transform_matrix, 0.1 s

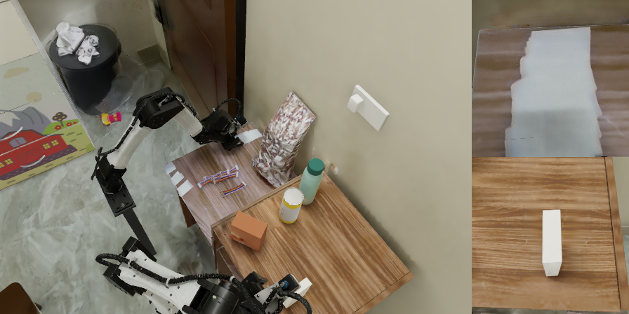R 220 -416 401, 71 3 -70, 4 -100 0, 94. L 530 249 14, 71 -3 -70, -5 -100 -1, 54. Camera 46 -520 1285, 28 46 -84, 85 -52 0
right matrix: 0.700 0.036 0.713 0.220 0.022 -0.999 0.029 -0.416 0.714 -0.005 -0.700 0.401; gripper: 0.094
left matrix: 0.698 -0.054 0.714 0.530 -0.042 -0.999 -0.034 0.249 0.715 -0.006 -0.700 0.014; gripper: 0.054

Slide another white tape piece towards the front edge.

left matrix: 0.599 -0.047 0.799 0.553 -0.029 -0.999 -0.037 0.251 0.800 -0.001 -0.600 0.066; gripper: 0.048
